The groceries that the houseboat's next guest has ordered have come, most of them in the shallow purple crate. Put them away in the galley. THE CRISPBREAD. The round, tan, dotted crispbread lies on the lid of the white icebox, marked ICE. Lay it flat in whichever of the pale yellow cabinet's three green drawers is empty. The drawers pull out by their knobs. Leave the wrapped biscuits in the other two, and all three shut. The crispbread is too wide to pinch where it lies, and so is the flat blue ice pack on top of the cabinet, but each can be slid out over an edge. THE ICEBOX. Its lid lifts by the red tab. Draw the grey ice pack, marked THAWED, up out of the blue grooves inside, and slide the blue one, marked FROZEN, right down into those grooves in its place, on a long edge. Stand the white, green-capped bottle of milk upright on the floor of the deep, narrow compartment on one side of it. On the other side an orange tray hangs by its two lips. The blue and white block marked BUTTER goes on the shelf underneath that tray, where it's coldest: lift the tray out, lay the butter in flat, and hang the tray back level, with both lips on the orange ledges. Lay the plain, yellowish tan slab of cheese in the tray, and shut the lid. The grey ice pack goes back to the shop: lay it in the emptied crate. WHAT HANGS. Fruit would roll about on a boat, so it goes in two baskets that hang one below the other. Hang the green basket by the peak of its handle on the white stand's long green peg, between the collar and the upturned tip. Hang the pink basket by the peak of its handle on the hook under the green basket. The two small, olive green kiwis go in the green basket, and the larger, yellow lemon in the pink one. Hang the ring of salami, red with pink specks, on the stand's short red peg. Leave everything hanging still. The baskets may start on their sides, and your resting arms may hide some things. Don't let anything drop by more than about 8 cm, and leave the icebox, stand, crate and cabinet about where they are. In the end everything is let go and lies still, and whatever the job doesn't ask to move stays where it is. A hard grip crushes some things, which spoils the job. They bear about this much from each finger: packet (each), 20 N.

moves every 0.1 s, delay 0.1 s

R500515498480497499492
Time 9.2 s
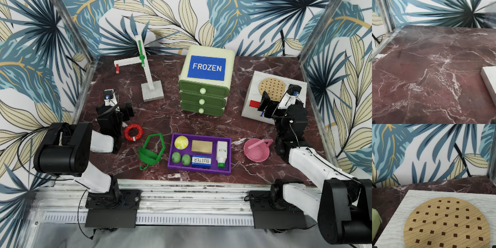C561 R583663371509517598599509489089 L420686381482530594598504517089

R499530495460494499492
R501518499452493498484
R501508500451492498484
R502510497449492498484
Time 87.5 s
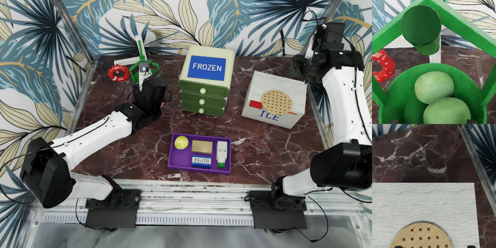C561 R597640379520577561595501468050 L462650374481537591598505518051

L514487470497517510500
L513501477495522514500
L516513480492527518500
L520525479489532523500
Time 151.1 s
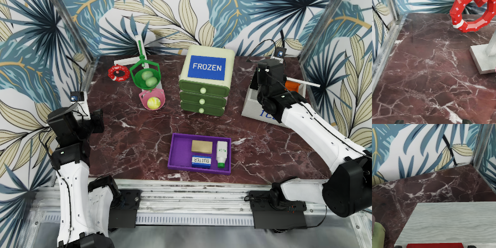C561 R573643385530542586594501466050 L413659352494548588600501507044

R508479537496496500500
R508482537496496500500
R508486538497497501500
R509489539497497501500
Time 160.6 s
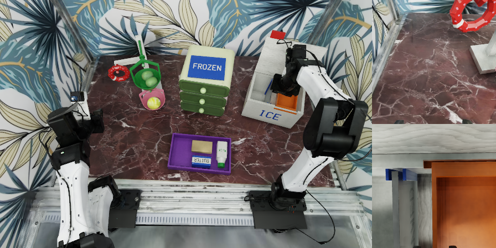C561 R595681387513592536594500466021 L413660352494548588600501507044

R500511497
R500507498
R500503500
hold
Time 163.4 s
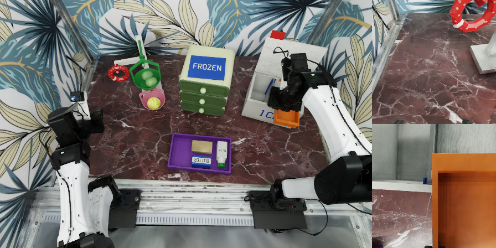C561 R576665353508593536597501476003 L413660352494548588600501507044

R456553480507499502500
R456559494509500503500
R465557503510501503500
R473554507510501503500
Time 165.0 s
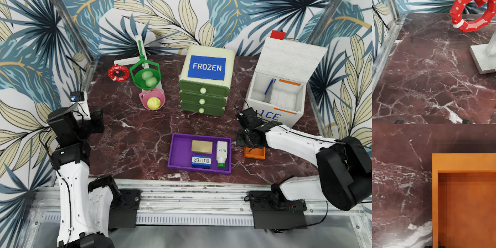C561 R559706342506593535599500483003 L413660352494548588600501507044

R500498501
R500498501
hold
R500498501
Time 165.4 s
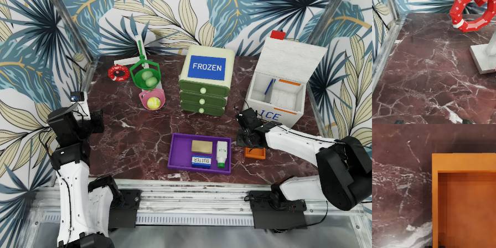C561 R559706342507593536599500483003 L413660352494548588600501507044

hold
hold
hold
hold
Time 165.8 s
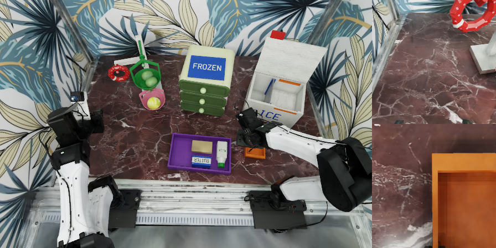C561 R559706342506593537599500483003 L413660352494548588600501507044

R500500500500500500517
R500500500500500500517
R500500499500500500512
hold
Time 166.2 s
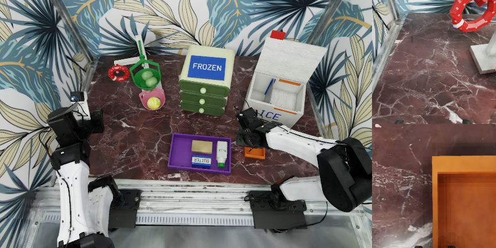C561 R559705342506593537599500483019 L413660352494548588600501507044

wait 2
R502491488496500498500
R505479478494499497500
R496470476495491497500
R487465481497484498500
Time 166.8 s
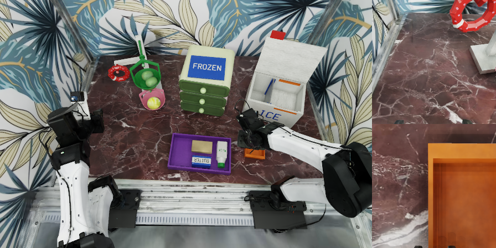C561 R560701338506593535599499485019 L413660352494548588600501507044

R478473484497475498500
R475482484495469497500
R471487481494463496500
R466487480494458497500
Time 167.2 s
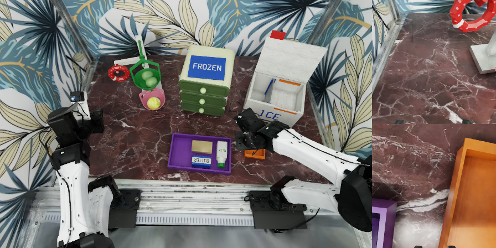C561 R553694334500594535599496511019 L413660352494548588600501507044

R463486479494456498500
R463485479494455498500
R463486478494454498500
R463487478494454497500
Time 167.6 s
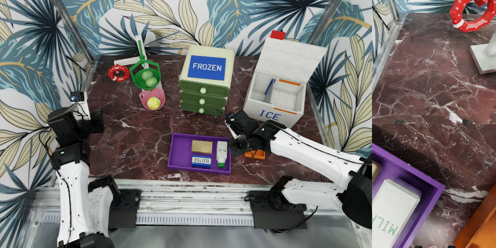C561 R542690329489595529586494551019 L413660352494548588600501507044

R463488477493454497500
R464488476493454497500
R464488476493454497500
R465488475493454497500
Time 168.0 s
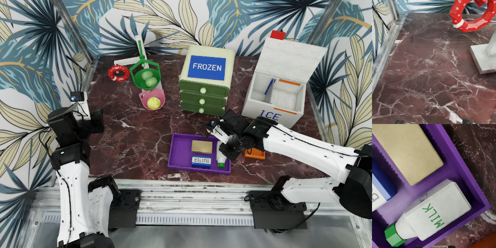C561 R531687324483597519556494583019 L413660352494548588600501507044

R467489477493459498500
R470489479493463498500
R476491483494472499500
R481492487495480500500
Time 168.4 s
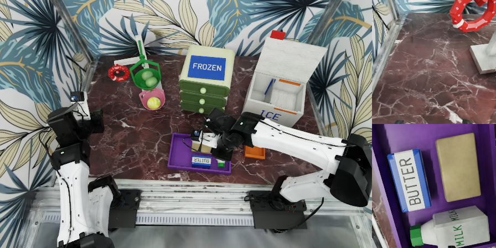C561 R521684320480597510523495597019 L413660352494548588600501507044

R488495489495488500500
R492497491495492500500
R494498492496495500500
R495498493496496501500
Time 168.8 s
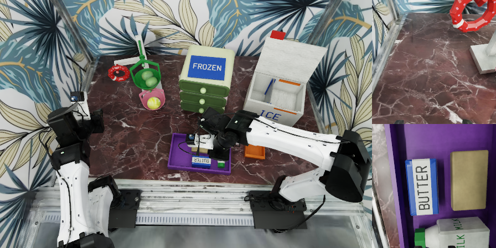C561 R519683319480598508515495599019 L413660352494548588600501507044

R495498493496496501500
R495498494496497501500
R495498495496497501500
R496499496497498501500
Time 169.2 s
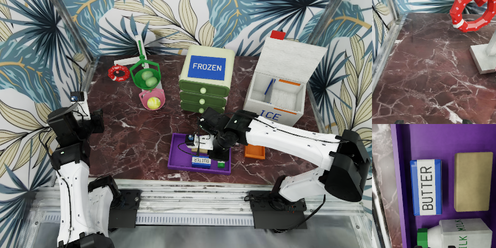C561 R518683318479598505513497599019 L413660352494548588600501507044

R498499497
hold
hold
hold
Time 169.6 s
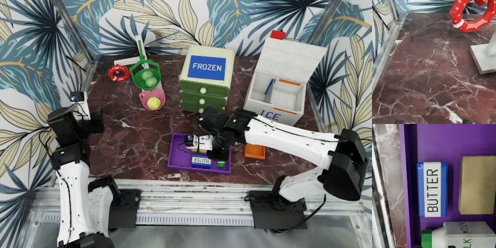C561 R518683317479598503512500599019 L413660352494548588600501507044

hold
R493513504502500502530
R485526507504500504530
R485538505503500502517
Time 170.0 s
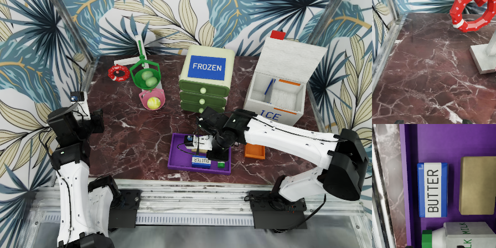C561 R517685318478597504511499599048 L413660352494548588600501507044

R489544503
R492536503
R494529504502502501500
R494524505502502501500
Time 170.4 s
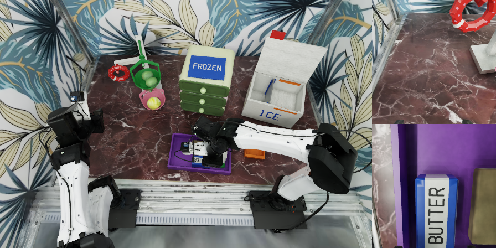C561 R514696317479598502509499600049 L413660352494548588600501507044

R495525504502503501500
R500525501501503499500
R503523499500502498500
R504516500500502498500
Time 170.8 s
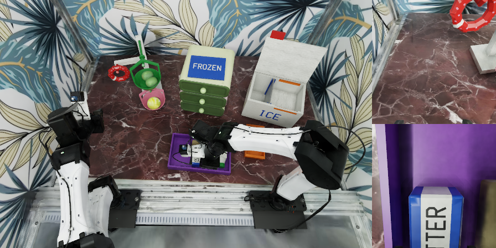C561 R513703318479598502509500600049 L413660352494548588600501507044

R504511501
R505507500
R505507500
R506507500
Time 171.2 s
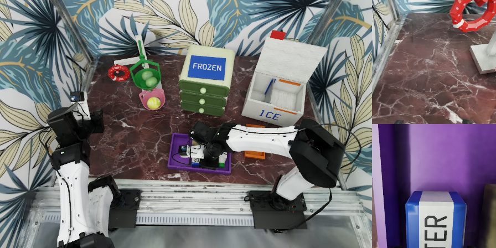C561 R512704318479598502509500600049 L413660352494548588600501507044

R506507500
R505506500
R504503501
R502501501
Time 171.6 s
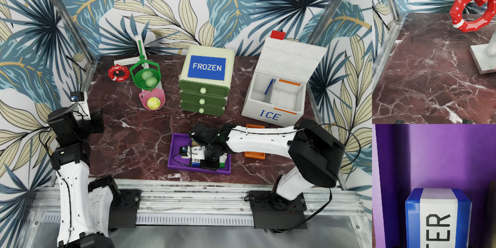C561 R513705317480598502510500600049 L413660352494548588600501507044

hold
hold
hold
hold
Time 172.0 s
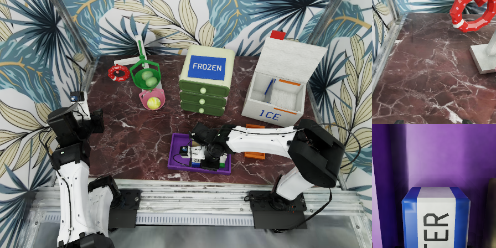C561 R514705318480598503511499599049 L413660352494548588600501507044

R500500500500500500495
R500500500500500500495
R500500500500500500492
R500500500500500500492
R500500500500500500492
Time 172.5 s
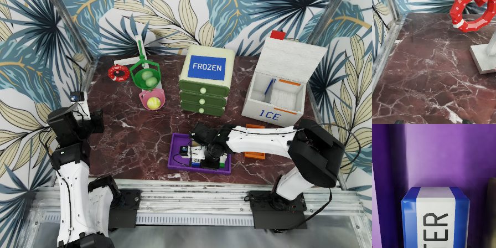C561 R514705318480598503511499599042 L413660352494548588600501507044

R500500500500500500492
R500500500500500500495
R500500500500500500495
R506490497499501498506
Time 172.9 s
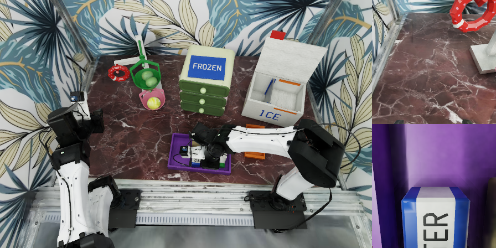C561 R514705318480598503511499599040 L413660352494548588600501507044

R512480493497501495500
R513459496498504496500
R512440500498506497500
R512435511501514501500
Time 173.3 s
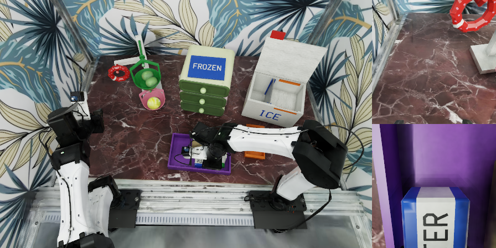C561 R517699316485599501513501599040 L413660352494548588600501507044

R518441518502521502500
R535455524501527501500
R544462528500531500500
R549466534501532500500
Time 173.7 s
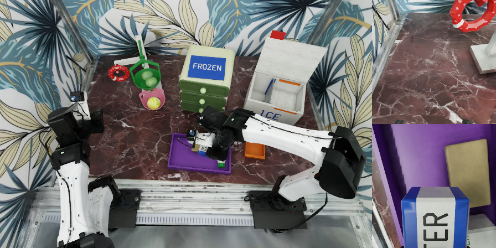C561 R524684323483598506536501593040 L413660352494548588600501507044

R550467538502531501500
R553469541502531502500
R556471543502531502500
R557472543503531502500
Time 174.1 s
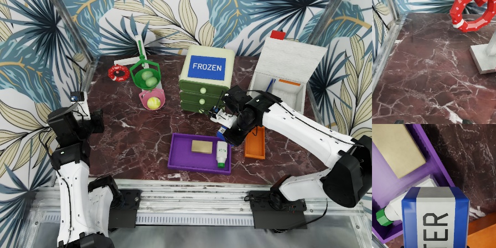C561 R543678336487599511568500574040 L413660352494548588600501507044

R556473543503530502500
R556475543503530501500
R557478544502531500500
R557480544501532500500
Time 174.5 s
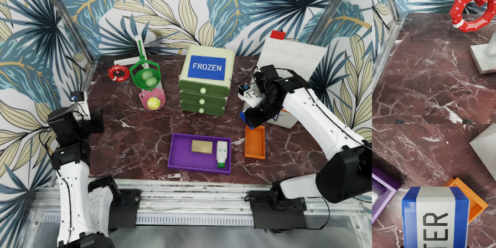C561 R563672350492598517589499545040 L413660352494548588600501507044

R558480544501532500500
R557482543502533500500
R556484542503534500500
R552490539503534500500
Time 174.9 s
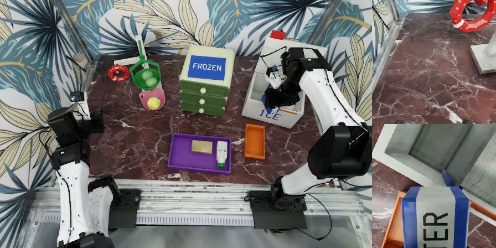C561 R583668364499598519599500510040 L413660352494548588600501507044

R549494537503534500500
R541498531503530500500
R535500527503527499500
R525499520503519499500
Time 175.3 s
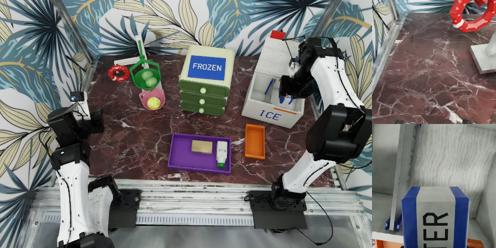C561 R597670373504598517598500479040 L413660352494548588600501507044

R519498517503514499500
R513495512503508499500
R509492509504505498500
R507491508504503498500
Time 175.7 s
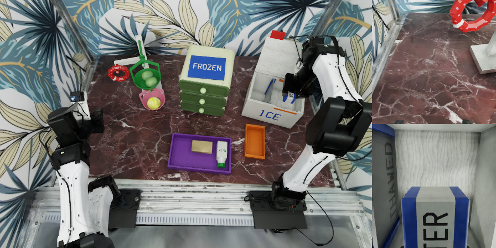C561 R600672375505599515595500469040 L413660352494548588600501507044

R506490507504502498500
R506490507504501498500
R506490507504501498500
R505492506504501499500
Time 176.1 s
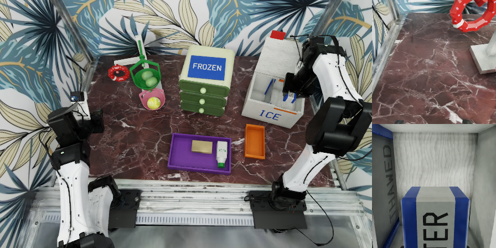C561 R601671376506598517595499468040 L413660352494548588600501507044

R504494504
R502497502
R500497501
R500498501
